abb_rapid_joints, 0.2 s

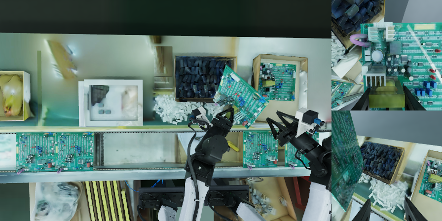R joints -27 92 84 -46 -45 -30, 403 -235 259, 69 45 -57, 40 -89 -22, 46. L joints -24 91 59 9 18 -108, 417 -83 224, 69 -63 -37, 53 8 85, 43. Camera 444 189 896, -2 -5 -100, -1 -100 5
T_ROB_R: MoveAbsJ [-27.4,92.4,83.6,-46.2,-45.4,-29.8], vmax, fine, tool0;
T_ROB_R: g_MoveTo 45.7;
T_ROB_L: MoveAbsJ [-23.6,90.7,58.6,9.3,17.7,-107.7], vmax, fine, tool0;
T_ROB_L: g_MoveTo 43.3;

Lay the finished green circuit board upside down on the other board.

T_ROB_R: MoveAbsJ [-26.8,85.1,79.8,-46.6,-50.3,-30.4], vmax, fine, tool0;
T_ROB_R: g_MoveTo 45.0;
T_ROB_L: g_MoveTo 0.5;
